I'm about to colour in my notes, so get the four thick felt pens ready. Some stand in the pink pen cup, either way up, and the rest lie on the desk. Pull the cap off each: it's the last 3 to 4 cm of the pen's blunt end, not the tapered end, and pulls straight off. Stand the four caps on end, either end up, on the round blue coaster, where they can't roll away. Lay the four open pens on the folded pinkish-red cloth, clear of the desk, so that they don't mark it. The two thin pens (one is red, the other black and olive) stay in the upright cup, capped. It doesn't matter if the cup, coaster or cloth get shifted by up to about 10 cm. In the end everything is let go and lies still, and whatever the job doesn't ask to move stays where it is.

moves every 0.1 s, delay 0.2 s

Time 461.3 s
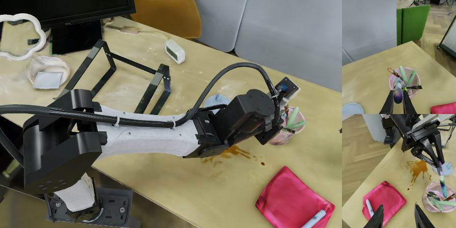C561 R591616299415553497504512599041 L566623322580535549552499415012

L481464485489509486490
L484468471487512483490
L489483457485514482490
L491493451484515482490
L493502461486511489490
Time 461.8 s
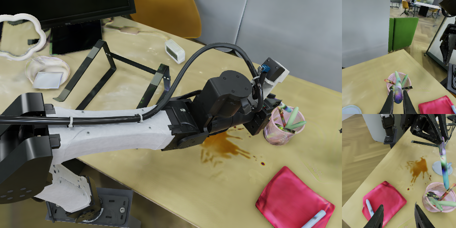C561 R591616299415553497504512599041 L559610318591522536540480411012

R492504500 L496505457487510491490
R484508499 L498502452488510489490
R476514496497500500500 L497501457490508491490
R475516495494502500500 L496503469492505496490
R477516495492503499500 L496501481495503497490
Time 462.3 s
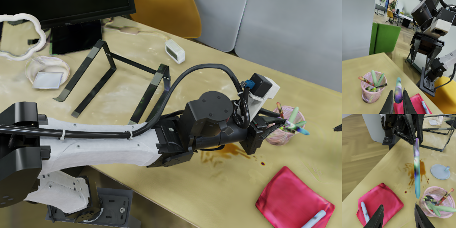C561 R587617300414551498502506600041 L559611305596513524527465410012

R484513496492504498500 L496498485497502497490
R487512497493503497500 L495499489497501498490
R488511499495503497500 L495500490
R489511500496502498500 L494499492
R491512500496502497500 L494499492
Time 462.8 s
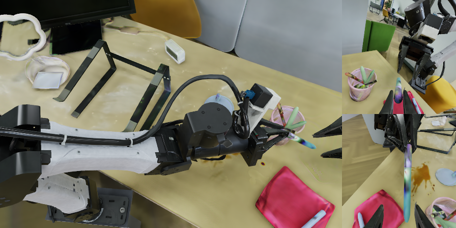C561 R578621298413550498502509600041 L559611301597512521524462411012

R494511500496502497500 L495499492
R493509500497502498500 L495500492
R493509500497501498500 L496499494
R493509499497501498500 L497499497
R494509500497501498500
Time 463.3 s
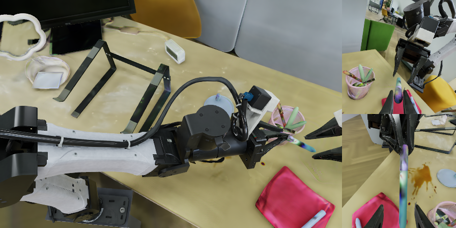C561 R576623298413550498503510599041 L558611299597512520523460411012

R495508500498501498500
R497507500498501498500
R498507500498501498500
R498506500
R498505500
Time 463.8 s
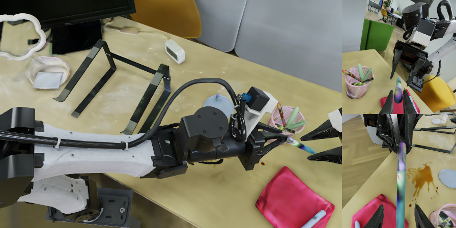C561 R574624298414550498504511599041 L558611299597511520523460411012

R499505500
R499504500
R499503500
hold
hold
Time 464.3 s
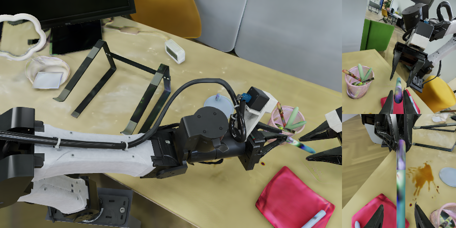C561 R574625298414552498505512599041 L558611299597511520523460411012

hold
hold
hold
R500500500500499500460
R500500500500499500460
R500499500500499500482
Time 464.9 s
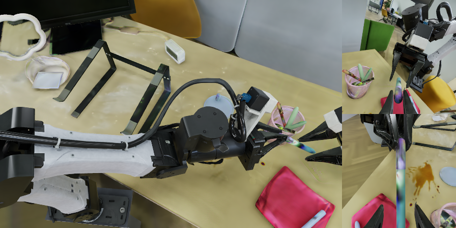C561 R574626298415552498505513599014 L558611299597511520523460411012

R500498499500499500489
R500498500500499500489
R500498500500499500489
R503500500 L498498501
R505501500 L496496502
R507503500 L494493502
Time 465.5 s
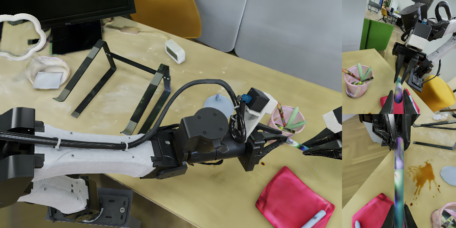C561 R574626297415552496504513599011 L558611298597512519522460411012

R510505500 L492491502
R513508501 L489490503
R516511503 L487490505
R520515503502503498490 L485489506
R517513502503502499490 L487489505
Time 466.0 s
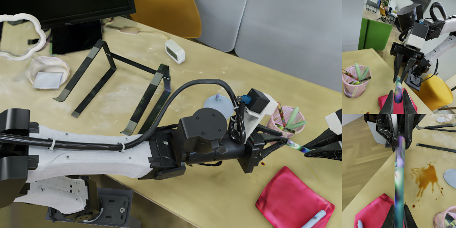C561 R576628297415552494503516599011 L555608298598511519522460411012

R510504500504501501490 L493499504
R509502500503500502490 L494505504500500503490
R509502499 L494507504500500504490
R509503499 L493505504500500503490
R509503497 L493502503
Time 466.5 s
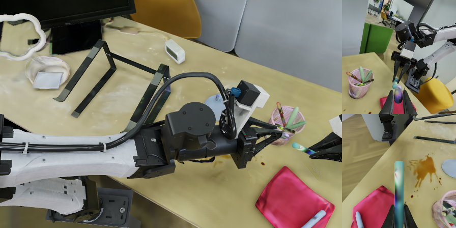C561 R580631298415553496505514599011 L552605299597509520522460411012

R509503497 L493503503
R508501498 L494505502500501503490
R505499498 L497507502500501503490
R503498498 L498508501500502503490
R503498498 L499509501500502503490
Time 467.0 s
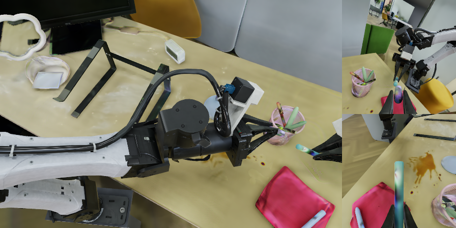C561 R582633297415553496504514599011 L550602299597508521523460411012

R503498498 L499510501500501503490
R503498498 L499509501500501503490
R502498499 L500508501500501503490
L500504501
L501503500
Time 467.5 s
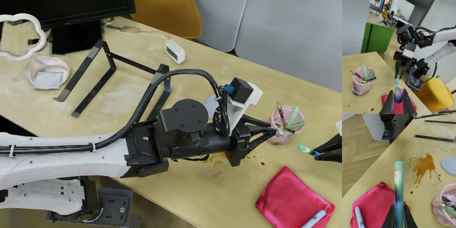C561 R583632297415552496504513599011 L550604299597510521523460411012

hold
hold
hold
R500507492502497496490 L500509511500499503490
R500514484504493493490 L500517521500499506490
R500517483506491490490 L500526529500498511490
